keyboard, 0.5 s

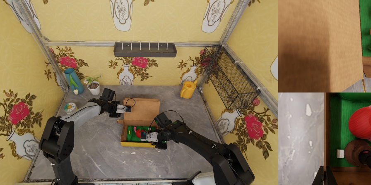R 94 776 287, -38 92 2, 4 0 100, 2. L -98 743 486, 51 80 33, -7 42 -91, 0. Camera 845, 1 75 66, 100 -1 0

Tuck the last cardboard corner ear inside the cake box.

R> x2 L> a10 f16 s9 k3 q1 j3
